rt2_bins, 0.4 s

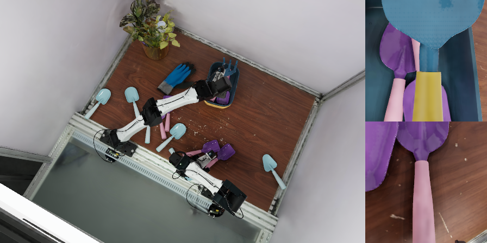R 101 -157 83, 37 -37 -85, -45 -88 18, 47. L 490 -52 150, 57 -16 -81, 12 -96 27, 22. Camera -36 -100 1482, 20 10 -97, 46 -89 0

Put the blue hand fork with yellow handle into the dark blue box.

0 145 112 106 148 119 127 124 127 127 93 127 142 124 215
